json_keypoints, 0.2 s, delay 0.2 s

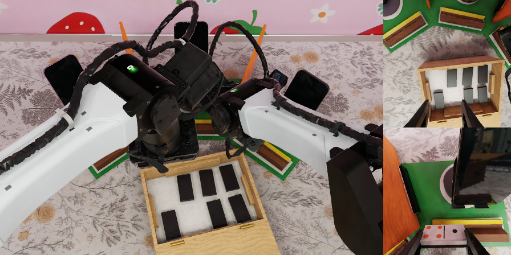R 446 -119 66, 47 -36 -80, -67 -74 -7, 53. L 320 47 177, 23 -5 -97, 12 -99 8, 41. Camera 6 7 759, 53 0 -85, 0 -100 0
{"right": {"points": [388.8, -76.1, 162.3, 470.1, -92.4, 68.2, 420.9, -146.3, 63.4]}, "left": {"points": [292.3, 53.0, 293.4, 323.4, 17.0, 179.1, 315.7, 77.6, 174.3]}}

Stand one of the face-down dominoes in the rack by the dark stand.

{"right": {"points": [388.6, -73.5, 146.0, 462.7, -95.0, 49.0, 421.0, -141.3, 47.4]}, "left": {"points": [292.3, 53.0, 293.4, 323.4, 16.9, 179.1, 315.7, 77.7, 174.3]}}
